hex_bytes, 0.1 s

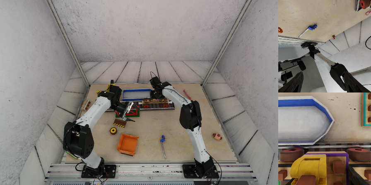R 131 783 632, -1 90 43, 100 -1 4, 63. L -25 657 389, 83 55 -14, 40 -41 82, 72. Camera 880, -1 75 66, 100 1 0

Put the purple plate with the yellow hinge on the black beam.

800800800800800800C54800800800800800800371
